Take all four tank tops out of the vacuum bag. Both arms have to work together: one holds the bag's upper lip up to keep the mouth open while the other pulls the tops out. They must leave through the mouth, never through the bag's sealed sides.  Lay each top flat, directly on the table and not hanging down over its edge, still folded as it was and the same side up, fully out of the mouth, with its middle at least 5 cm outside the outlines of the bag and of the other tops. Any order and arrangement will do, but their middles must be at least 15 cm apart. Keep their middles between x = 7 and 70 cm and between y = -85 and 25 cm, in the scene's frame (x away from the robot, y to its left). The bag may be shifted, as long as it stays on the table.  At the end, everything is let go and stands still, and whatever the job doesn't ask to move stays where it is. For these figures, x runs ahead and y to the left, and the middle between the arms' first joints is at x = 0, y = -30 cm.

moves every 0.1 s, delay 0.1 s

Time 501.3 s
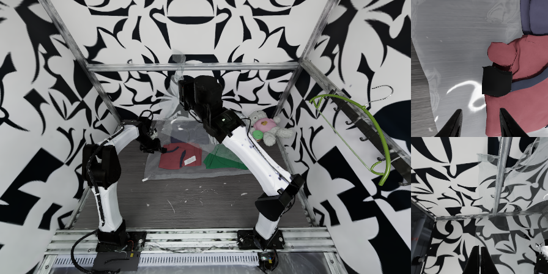C551 R475572375448500585493600496001 L426689375520598508598480501043

R503494497
R503494497
R503494497
R502494497
R502494496
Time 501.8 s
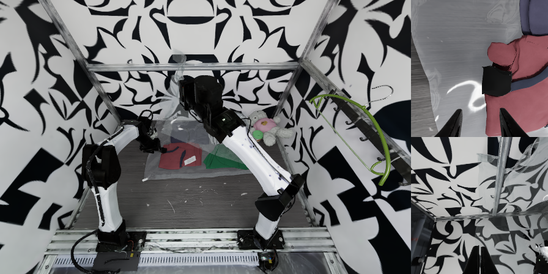C551 R475572375448500586493600496001 L426689375520598509598480501043

R501494496
R501494496
R502495497
R502495497
R501496498
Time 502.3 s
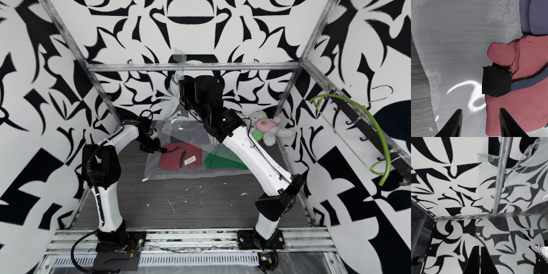C551 R475572375448500586493600496001 L426689375520598509598480501043

hold
hold
hold
hold
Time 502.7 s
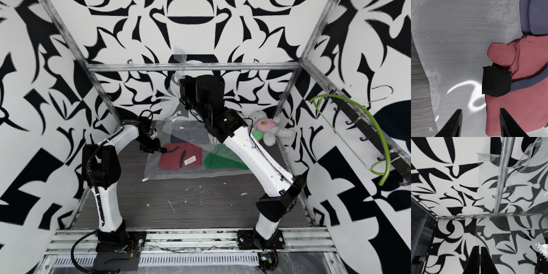C551 R476571374448499585493600497001 L426689375520598509598480501043

L502501499
L505503498
L506504497
L508505497
L508505498500499500500
L509504498
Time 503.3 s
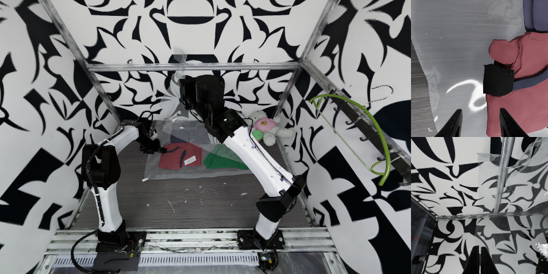C551 R476571374448499585493600497001 L426690374520598508598480501043

L510504498
L511504498
L509503498501498500500
L509504499
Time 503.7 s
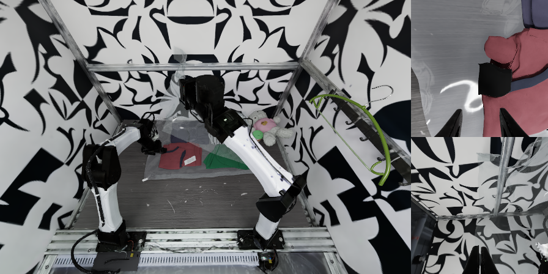C551 R476571374448499585493600497001 L428691373520598508598480502043

L509506499
L508505500
L507507500
L505507500
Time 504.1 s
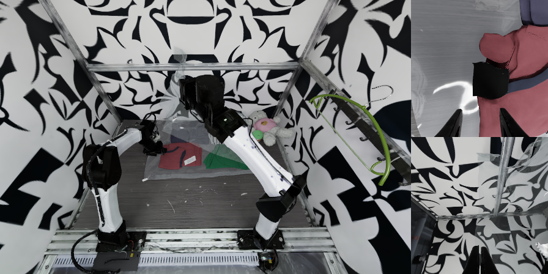C551 R476571374448499585493600497001 L429693372520597509598479502043

L504508500
L504510500
L504511500
L504511500
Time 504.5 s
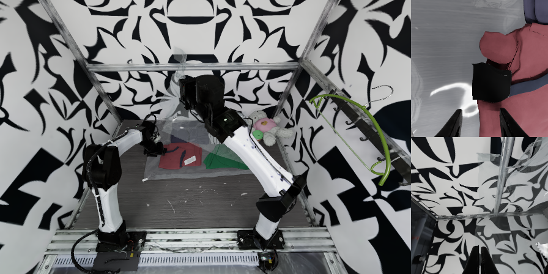C551 R476571374448499585493600497001 L430694372521597509598479503043

L504512500
L503513500
L503515500
L503516499
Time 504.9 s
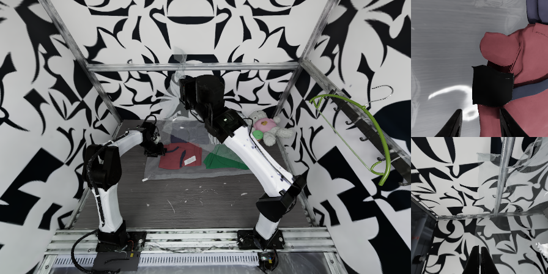C551 R476571374448499585493600497001 L430696372521597511598479502043

L503518499
L503520498
L500500500500500500500
L500500500
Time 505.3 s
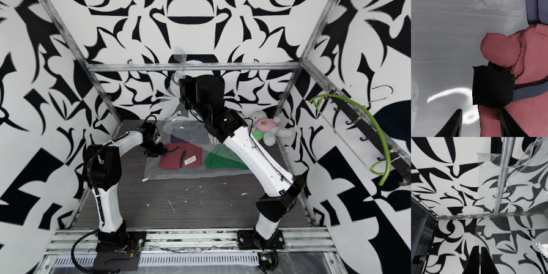C551 R476571374448499585493600497001 L430696373521597512598479502043

hold
L503501500
L503501500500500500460
L503501500500500500460
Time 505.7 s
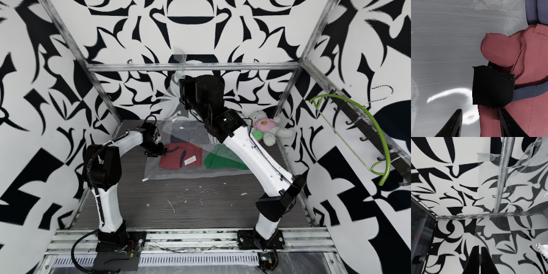C551 R475571374448499585493600497001 L430696373522597512598478502033

L501502500500500501478
L500504499499500501492
L500504498499500501492
L500503498499500501492
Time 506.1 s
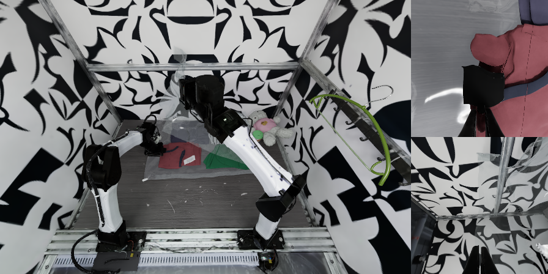C551 R475571374448499585493600497001 L431696373523597513597477501009

L500504499
L499503499
L499503499
L499503499
L500503499
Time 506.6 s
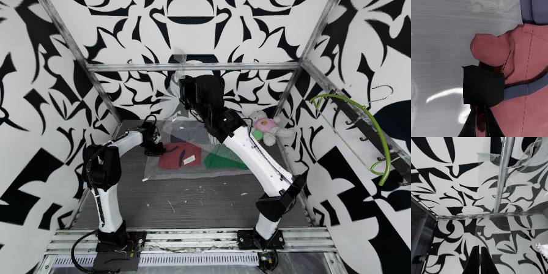C551 R475571374448499585493600497001 L430696373522597513598478502009

L500503499
L500503499
L500503499
L500502499
L500502499
L500502499
L500502500
L500502500
L500502500
L501502500
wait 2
L492491499500500502492
L484480498500500504492
L472462496500500507492
L460445495500499509492
L453430494501499511492
L452421491503500511492
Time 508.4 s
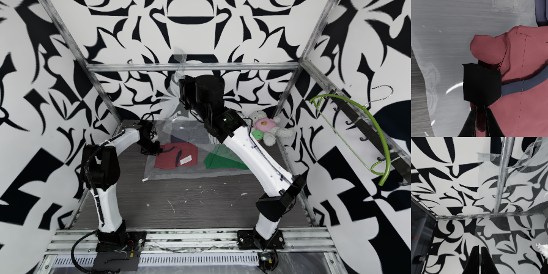C551 R475571374448499585493600497001 L423691373516598509599483503009

L455418485504504516492
L456420478504508520492
L458421473504512524492
L458422470504514526492
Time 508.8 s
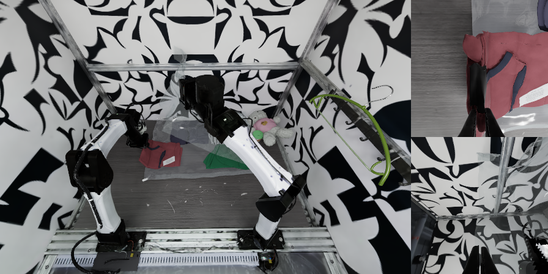C551 R475571374448499585493600497001 L411671371502599512600498500009

L457421469504514528492
L456420469505514529492
L455420468506514530492
L455421466506514531492
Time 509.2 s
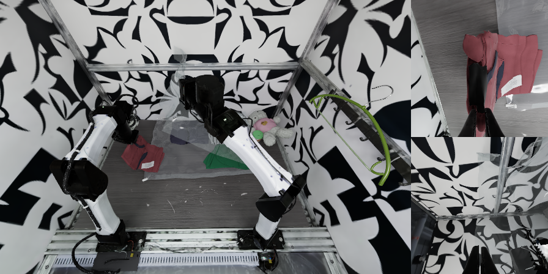C551 R475571374448499585493600497001 L401652365480597516596522486009

L458425457506517529492
L462430450507520528492
L472444438506528519492
L481456433504534511492
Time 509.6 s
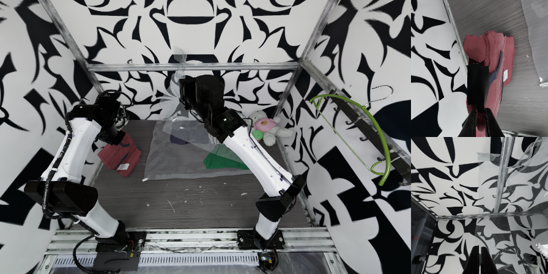C551 R475571374448499585493600497001 L391635352461589525584545470009

L491469434504538505492
L502479438504541501492
L518488442503545498492
L529489447502548497492
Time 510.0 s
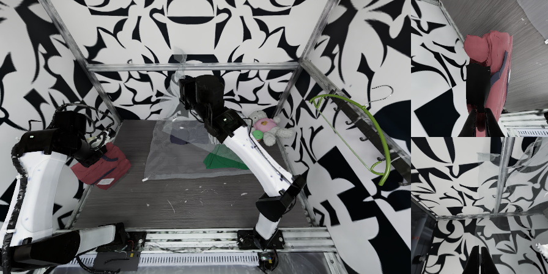C551 R475571374448499585493600497001 L386627328467587536569548446009

L545491459503551497492
L555494467504552498492
L567497478505552498492
L575496485506551498492
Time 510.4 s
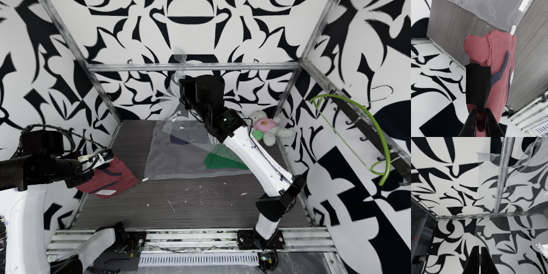C551 R475571374448499585493600497001 L395626314487588546541547422009

L579495490506549497492
L576494491506545497492
L572493490507541497492
L570493492507539496492
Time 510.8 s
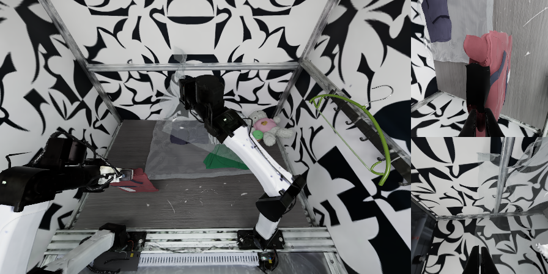C551 R475571374448499585493600497001 L420626310514587547494548413009

L569493496508537495492
L569494500509536493492
L572495501511535490492
L575494501513535485492
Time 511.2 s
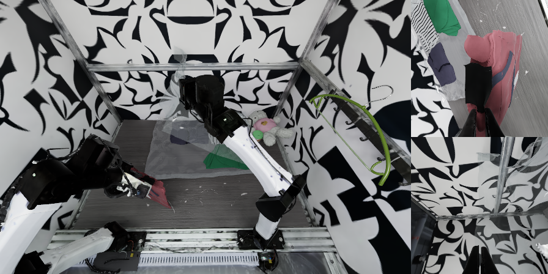C551 R475571374448499585493600497001 L441629307532587537458549423009

L578492501514535482492
L580489501515536479492
L582487500516538477492
L583487500515539477492
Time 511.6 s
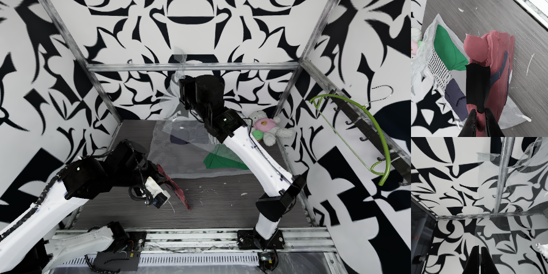C551 R475571374448499585493600497001 L463635307550582527439556444009

L581492499513535479492
L579498497511531482492
L572510495508524487492
L566517496505518491492
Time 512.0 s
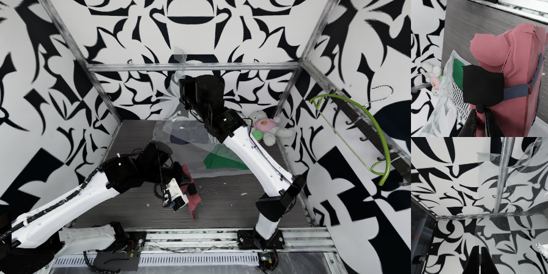C551 R475571374448499585493600497001 L485641308565575513431565469009

L562521498504514494492
L561522499503512495492
L561521500503511495492
L562516503504510493492
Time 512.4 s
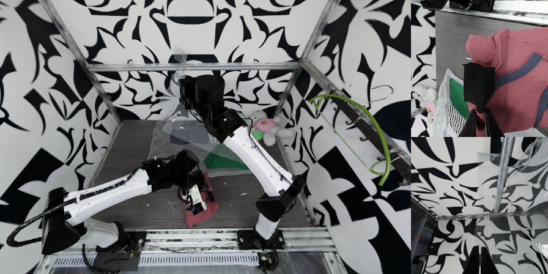C551 R475571374448499585493600497001 L502658307562578502424561478009

L564512505504510492492
L564512505504510493492
L565515504503510494492
L563519502502510495492
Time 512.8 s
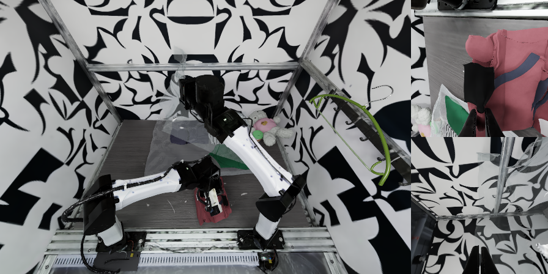C551 R475571374448499585493600497001 L520672307559581496420558484009

L561521501501510496492
L560521500501510497492
L553514499501509497492
L543510497500508497492
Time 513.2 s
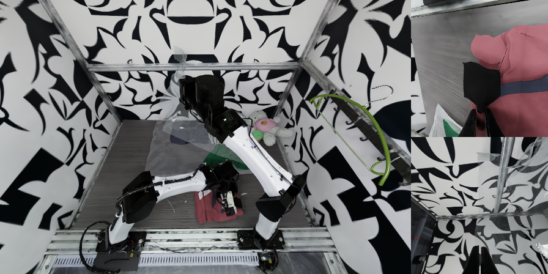C551 R475571374448499585493600497001 L538686309556582492417556491009

L532505495499507498492
L527502496499506498492
L518496496499505498492
L511490494498504497492
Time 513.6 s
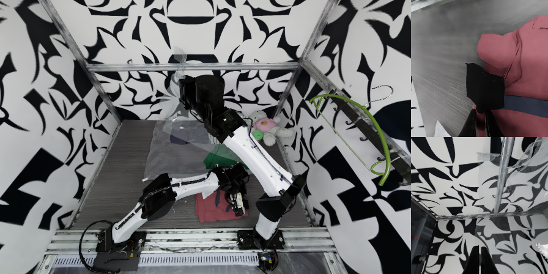C551 R475571374448499585493600497001 L548693310555583490416555496009

L506487494498503497492
L506485494498503496492
L507484495499503496492
L507485495499503496492
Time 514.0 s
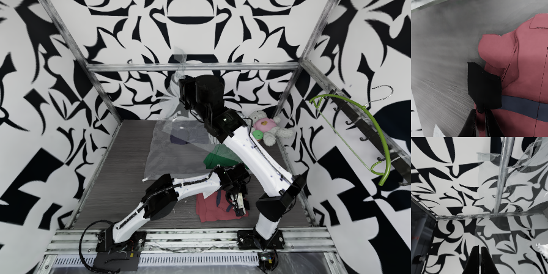C551 R475571374448499585493600497001 L548694310554584490416554496009

L506486495499502496492
L504490496499502497492
L502493497
L502494499
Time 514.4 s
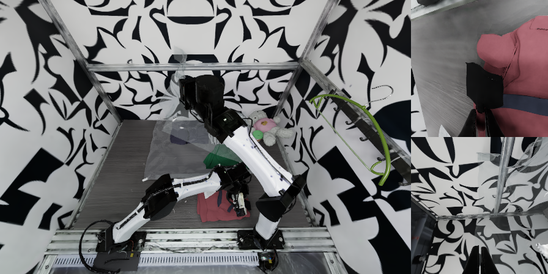C551 R475571374448499585493600497001 L549692309555582488417555497009

L502494500
L502494500
L501495501
L501496501
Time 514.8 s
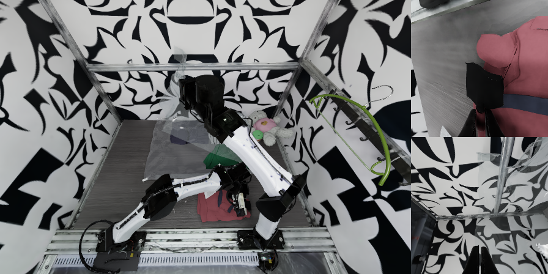C551 R475571374448499585493600497001 L550691308556582487417556497009

L500496501
L500496501
L500496501
L500496501
L500497501
L500497501
L500497501
L500497501
L500497500
L500498500
